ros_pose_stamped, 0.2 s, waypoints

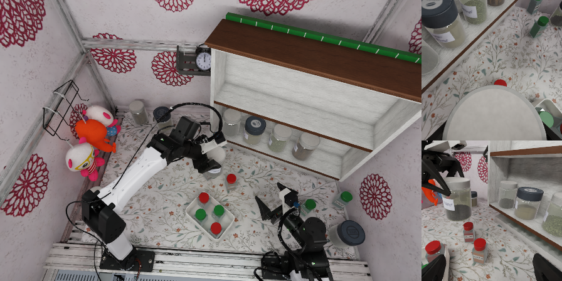R 210 -203 238, 83 56 -6, 56 -83 2, 93. L 329 -8 261, 21 -69 -69, -95 -30 0, 80. Camera -91 -3 982, 57 2 -82, 5 -100 1
right_pose: {position: {x: 0.2101, y: -0.2026, z: 0.2382}, orientation: {x: -0.693, y: -0.217, z: -0.659, w: 0.194}}
right_gripper: {position: 0.0929}
left_pose: {position: {x: 0.3293, y: -0.0077, z: 0.2611}, orientation: {x: 0.741, y: -0.544, z: 0.315, w: 0.235}}
left_gripper: {position: 0.0796}

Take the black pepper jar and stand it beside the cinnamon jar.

right_pose: {position: {x: 0.2021, y: -0.1610, z: 0.2442}, orientation: {x: -0.682, y: -0.240, z: -0.652, w: 0.227}}
right_gripper: {position: 0.0931}
left_pose: {position: {x: 0.2953, y: -0.0493, z: 0.2771}, orientation: {x: 0.673, y: -0.619, z: 0.294, w: 0.279}}
left_gripper: {position: 0.0660}
